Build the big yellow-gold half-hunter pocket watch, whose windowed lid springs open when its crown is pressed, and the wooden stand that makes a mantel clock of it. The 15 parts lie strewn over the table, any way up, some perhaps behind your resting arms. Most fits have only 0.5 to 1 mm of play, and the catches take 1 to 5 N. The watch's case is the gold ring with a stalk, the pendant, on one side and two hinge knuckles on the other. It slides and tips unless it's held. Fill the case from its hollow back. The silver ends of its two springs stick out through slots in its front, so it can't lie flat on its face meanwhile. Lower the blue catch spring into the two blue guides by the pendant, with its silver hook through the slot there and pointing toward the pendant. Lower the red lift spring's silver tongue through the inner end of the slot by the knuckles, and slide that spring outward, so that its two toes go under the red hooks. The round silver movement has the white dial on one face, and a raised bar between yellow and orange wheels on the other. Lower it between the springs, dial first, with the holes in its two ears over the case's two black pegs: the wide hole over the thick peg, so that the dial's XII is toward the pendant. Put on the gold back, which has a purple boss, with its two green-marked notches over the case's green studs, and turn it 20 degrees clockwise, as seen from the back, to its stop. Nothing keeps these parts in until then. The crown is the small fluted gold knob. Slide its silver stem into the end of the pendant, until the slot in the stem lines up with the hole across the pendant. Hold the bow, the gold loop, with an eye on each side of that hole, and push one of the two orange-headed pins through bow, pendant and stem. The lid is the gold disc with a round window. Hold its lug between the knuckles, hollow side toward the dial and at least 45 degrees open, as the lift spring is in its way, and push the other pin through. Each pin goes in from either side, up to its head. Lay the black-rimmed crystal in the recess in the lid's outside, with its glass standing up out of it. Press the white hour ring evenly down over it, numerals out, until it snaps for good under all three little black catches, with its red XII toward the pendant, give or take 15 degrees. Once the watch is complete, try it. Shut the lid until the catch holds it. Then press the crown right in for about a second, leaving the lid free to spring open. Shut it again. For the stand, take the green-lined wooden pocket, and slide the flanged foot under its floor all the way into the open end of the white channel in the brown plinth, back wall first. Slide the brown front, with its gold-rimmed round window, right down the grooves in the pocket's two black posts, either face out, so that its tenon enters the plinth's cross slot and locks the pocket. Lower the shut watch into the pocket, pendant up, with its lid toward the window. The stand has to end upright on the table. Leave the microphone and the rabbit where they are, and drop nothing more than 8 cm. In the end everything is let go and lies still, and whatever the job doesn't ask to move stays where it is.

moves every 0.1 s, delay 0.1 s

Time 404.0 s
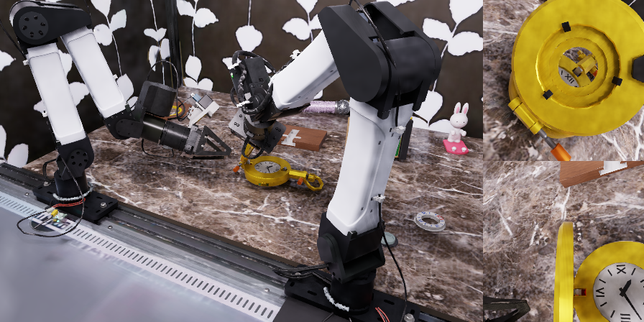C528 R507604467497562579583545468011 L490616469593538497519447417080

L507493500523524489500
L508493502524524489500
L507494502524524489500
L505498502523524489500
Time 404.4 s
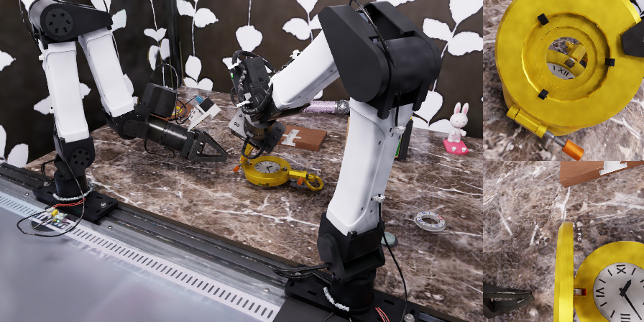C528 R506604467497562579583545468011 L491618471593535486500463407080

L503504501522523491500
L501510500520523492500
L501512499520523493500
L502512501518521494500
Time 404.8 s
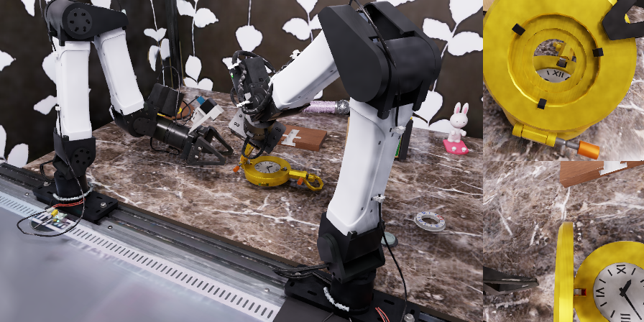C528 R506604467497562579583545468011 L492620473591533475480482404080

L502510501515518494500
L501508500510514495500
L502507498506510497500
L504505497503508498500
